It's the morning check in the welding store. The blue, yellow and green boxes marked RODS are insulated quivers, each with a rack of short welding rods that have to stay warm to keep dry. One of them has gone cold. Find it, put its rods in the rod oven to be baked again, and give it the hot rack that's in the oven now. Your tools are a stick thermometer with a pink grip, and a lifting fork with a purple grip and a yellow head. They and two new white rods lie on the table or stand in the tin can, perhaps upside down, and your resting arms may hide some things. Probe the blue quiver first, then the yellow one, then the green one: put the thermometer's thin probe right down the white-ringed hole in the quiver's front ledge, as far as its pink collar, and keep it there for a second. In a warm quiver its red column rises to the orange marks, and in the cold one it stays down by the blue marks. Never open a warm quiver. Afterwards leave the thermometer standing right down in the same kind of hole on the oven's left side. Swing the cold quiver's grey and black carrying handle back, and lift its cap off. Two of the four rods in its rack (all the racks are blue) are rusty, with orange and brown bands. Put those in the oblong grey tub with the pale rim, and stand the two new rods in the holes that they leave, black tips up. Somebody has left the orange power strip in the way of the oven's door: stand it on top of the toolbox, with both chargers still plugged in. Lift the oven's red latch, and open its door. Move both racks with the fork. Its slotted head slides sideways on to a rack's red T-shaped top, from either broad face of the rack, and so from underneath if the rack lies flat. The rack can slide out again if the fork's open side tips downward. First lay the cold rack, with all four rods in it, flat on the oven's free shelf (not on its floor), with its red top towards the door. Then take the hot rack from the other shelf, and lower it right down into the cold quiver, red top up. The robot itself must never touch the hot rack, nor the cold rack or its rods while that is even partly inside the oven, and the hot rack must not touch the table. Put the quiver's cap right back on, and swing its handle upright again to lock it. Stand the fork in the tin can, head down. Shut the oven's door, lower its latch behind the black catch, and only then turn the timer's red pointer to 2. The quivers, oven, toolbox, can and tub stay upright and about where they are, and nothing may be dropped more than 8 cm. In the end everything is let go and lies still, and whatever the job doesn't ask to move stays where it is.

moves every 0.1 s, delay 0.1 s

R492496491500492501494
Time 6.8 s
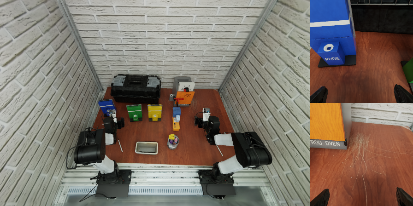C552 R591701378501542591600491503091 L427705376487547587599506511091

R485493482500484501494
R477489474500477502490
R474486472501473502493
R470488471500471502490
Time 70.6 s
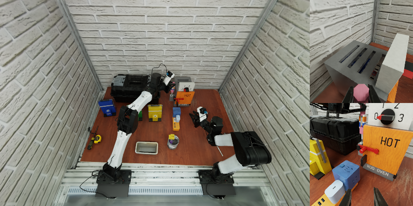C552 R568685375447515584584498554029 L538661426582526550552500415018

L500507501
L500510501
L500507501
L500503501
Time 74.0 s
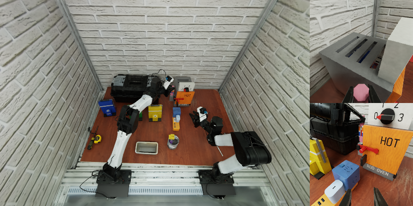C552 R568686375447515584584498554029 L538670425583524551552500415018

L501511501
L501511501
L501511502
L501511501
L501511501
L501511501
L501510501
L501510501
L501510501
L501509501
L501506500
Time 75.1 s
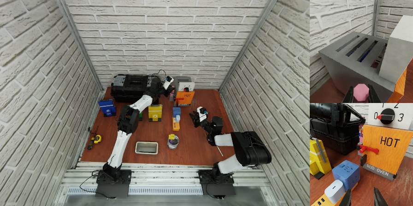C552 R568686375447515584584498554029 L538671426583524551553500415018

L500504500
L500504500
L500504500
L500504500
L500503500
L500503500
L500503500
L500503500
L500503500
L500503500
L501503500499500501515
L500503500499500501515
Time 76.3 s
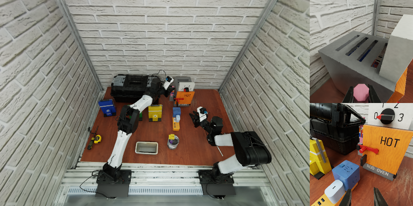C552 R568686375447515584584498554029 L538672426583524551552500415020

L500502500499500501512
L499493499
L499484499
L499483500503500499500
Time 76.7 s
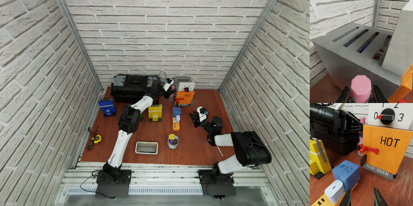C552 R568686375447515584584498554029 L538677426582527550552498415031

L499483500503500499500
L499483500503500499500
L498483499503500499500
L496483498503500499500
L496485498503500499500
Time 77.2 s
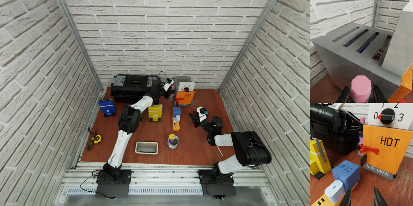C552 R568686375447515584584498554029 L538676426582528550552498415031

L497485498
L497488498
L497491499
L497492499
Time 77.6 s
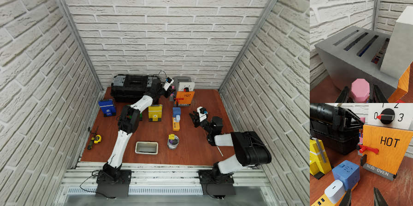C552 R568686375447515584584498554029 L538675425582527550552499415031

L498493498
L498496498
hold
L491497495
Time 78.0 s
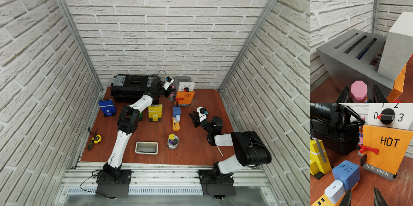C552 R568686375447515584584498554029 L538672425582526550552500415031

L484493490
L477486486
L472477488503500498500
L480480494503500498500
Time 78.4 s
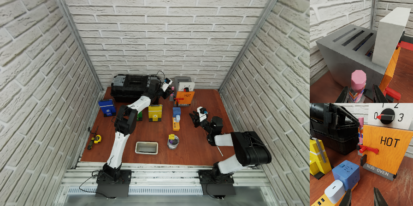C552 R568686375447515584584498554029 L534672420582528549552498414031

L490488499503500498500
L491498491497499505500
L487507480490497511500
L481508471485495516494
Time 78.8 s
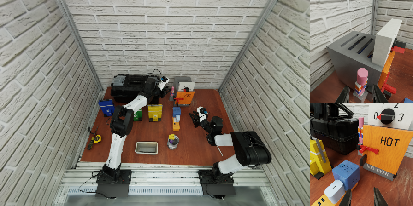C552 R568686375447515584584498554029 L528667417582529550552499415031

L477505469484493518494
L475510468483492520492
L475521466480492522500
L475531465477492524494
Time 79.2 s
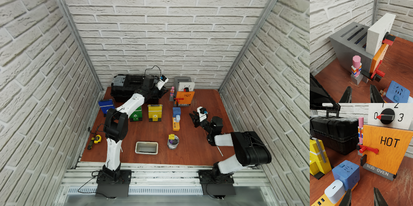C552 R568686375447515584584498554029 L522661409575543551557499418023

L474533464477492525500
L473527464478492524494
L471520463480492523495
L470515462481492523493
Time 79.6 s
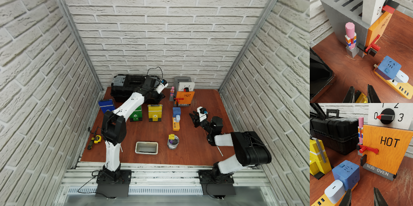C552 R568686375447515584584498554029 L516668399560566544562496422016

L470516462481492523495
L470522461481492523494
L469530460480491524500
L473538466481492522500
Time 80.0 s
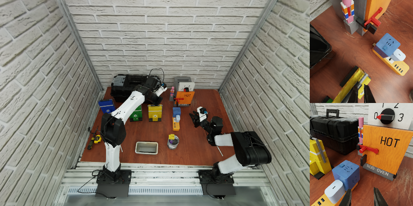C552 R568686375447515584584498554029 L509672388542584534567497426005

L478541472483492519500
L484533482488494514500
L487538485488494513495
L489540486488495513495
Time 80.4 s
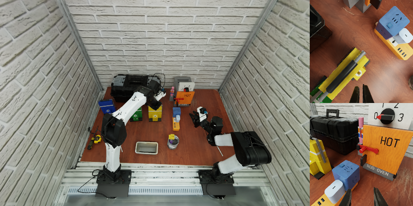C552 R568686375447515584584498554029 L505676382531591529570499429002

L490542486487495512500
L491541488488495511500
L492526494492496507500
L493509499496498502500
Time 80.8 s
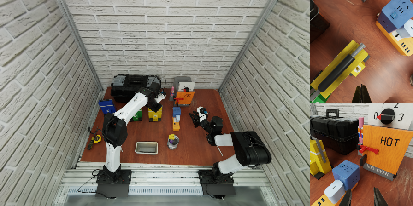C552 R568686375447515584584498554029 L505680380526593525572499430000

L494505500497498501500
L495506499497499502500
L495506499497498502500
L495506499497498502500
L495506499497498502500
L495506499497499502500
L496506499497499502500
L496506499498499502500
L498505499
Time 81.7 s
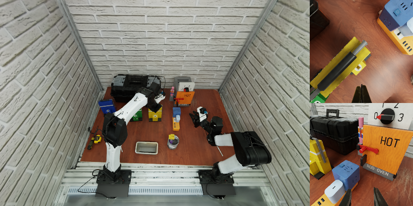C552 R568686375447515584584498554029 L504681380525594525572499431000

L499505500
L499505500
L499504501
L500504501
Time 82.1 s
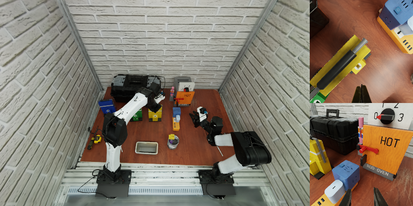C552 R568686375447515584584498554029 L503681379525594524572499431000

L500504501
L501503501
L501502501
hold
hold
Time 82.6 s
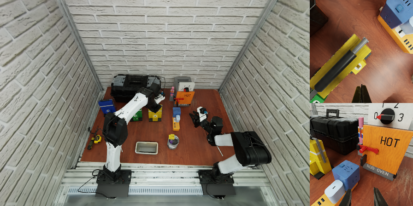C552 R568686375447515584584498554029 L503683379524594523572499431000

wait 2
L500500504
L500501508
L499503511
L497504512
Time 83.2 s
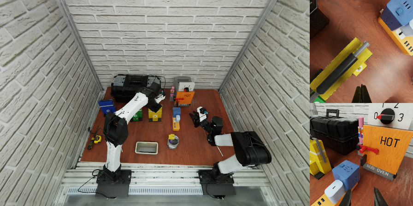C552 R568686375447515584584498554029 L504682381524594524573499431000

L496504508
L497502503
hold
hold
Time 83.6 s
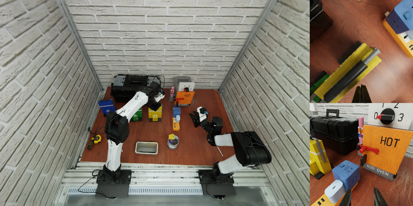C552 R568686375447515584584498554029 L503683384524594524574499432000

hold
hold
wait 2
L499499508
L499499517
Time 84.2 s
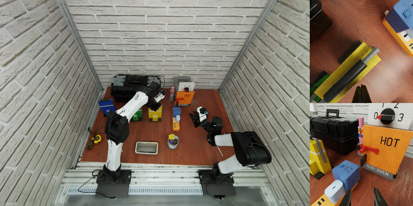C552 R568686375447515584584498554029 L503683384523594524573499431000

L499500524
L499503524
L499508520
L499510518
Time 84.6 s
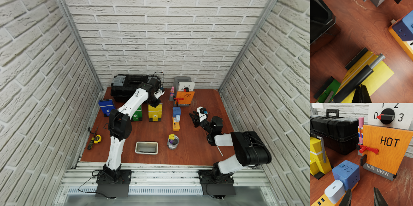C552 R568686375447515584584498554029 L503682393523594526573501432000

L500515516
L501518516
L501522515
L502522516
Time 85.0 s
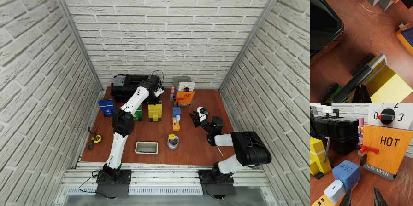C552 R568686375447515584584498554029 L502686398523594525573501432000

L501505507499502498514
L501487500500504497506
L499479492502511494508
L499477489504518491500
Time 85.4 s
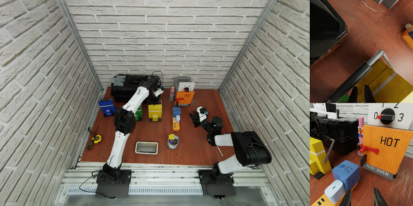C552 R568686375447515584584498554029 L502689401524594524572500430007

L497479485504522489514
L498473486507524487510
L501471486508526486514
L503472486509527486509
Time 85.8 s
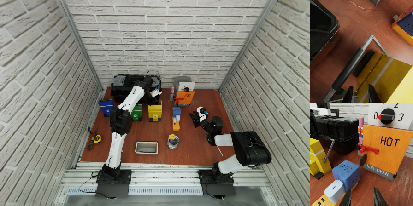C552 R568686375447515584584498554029 L498687398534592519558495419021

L504476485509528486514
L503480483508528486510
L503484481507527486515
L503487478505525487510
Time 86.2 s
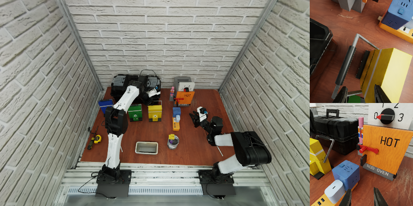C552 R568686375447515584584498554029 L496683397549586515534497406041

L504489478504522489505
L504488480504520489510
L503487481504520489510
L502488481503519489506
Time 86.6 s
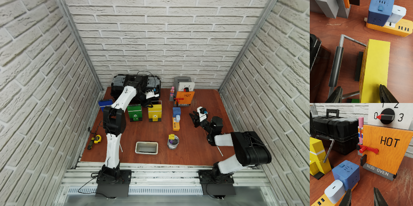C552 R568686375447515584584498554029 L496683394557582508518498402053

L502489483502514491500
L504491486501509493500
L506492489500506495500
L506493490498504495500
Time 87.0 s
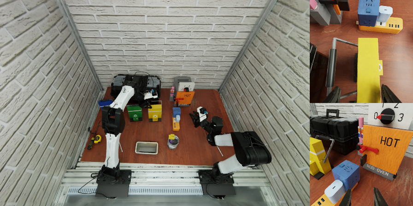C552 R568686375447515584584498554029 L495682392561579504506501400055

L506493490498503496500
L506493491498502496500
L505494493499501497500
L503494495
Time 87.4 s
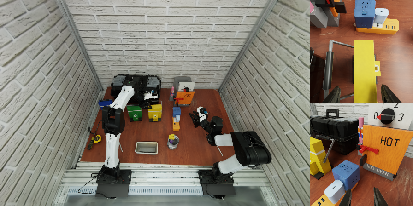C552 R568686375447515584584498554029 L495682391563578502504500400055

L502495496
L501494498
L500495498
L499497499
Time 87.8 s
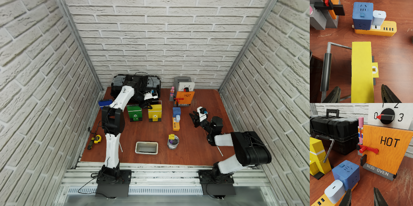C552 R568686375447515584584498554029 L496681390564577501503499400055

hold
hold
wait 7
L502505501
L504508501
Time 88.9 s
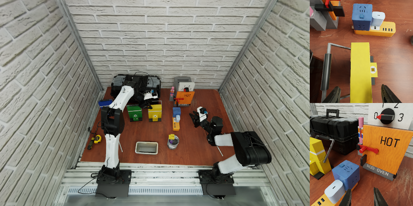C552 R568686375447515584584498554029 L496680389564577502503500400055

L505511501500498500500
L507511501
L507506502
L505499503
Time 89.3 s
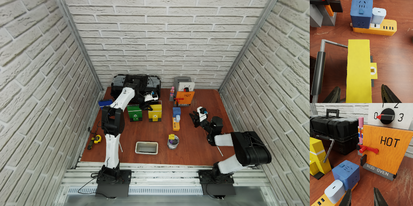C552 R568686375447515584584498554029 L496685388564577500504497400055

L503495504503499500500
L501495503
L501495502
L500496501
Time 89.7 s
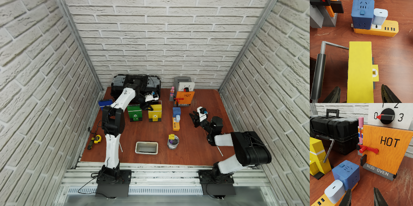C552 R568686375447515584584498554029 L497685389564576501505498400055

L500496501
L500497501
L500507501499500502500
L500518501496500502500
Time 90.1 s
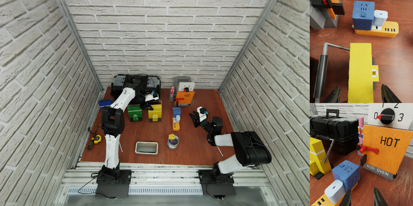C552 R568686375447515584584498554029 L497684389564576503505499400055

L506526502496500502500
L511534502495500502500
L516541502495500502500
L518546501495500502500
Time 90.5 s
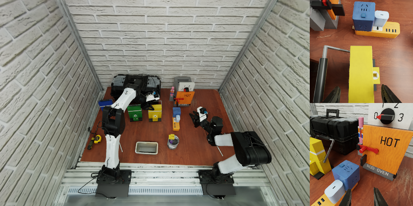C552 R568686375447515584584498554029 L500685389564577503505500400055

L511531502497499501500
L505511504500499500500
L500504506501499500460
L499504504500499500460
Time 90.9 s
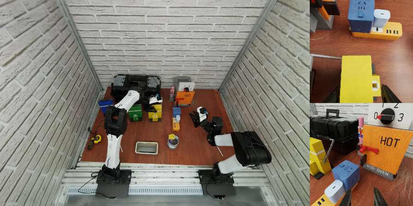C552 R568686375447515584584498554029 L504690389564577502504500400038

L498505504500499500462
L498505502499499500466
L498505502499499500466
L498505502500500500466
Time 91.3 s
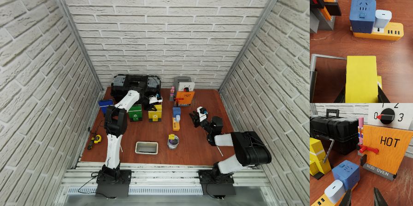C552 R568686375447515584584498554029 L504690389564577503505500400034

L499499502
L499494501
L500494501
L500494501
L500495501
L500495501
L500495501
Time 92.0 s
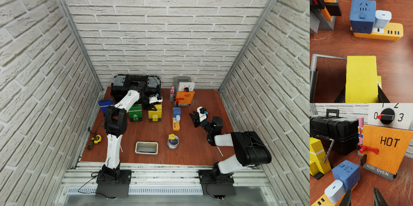C552 R568686375447515584584498554029 L504690389564577503505500400034

L500497501
hold
L499502500
L499490499
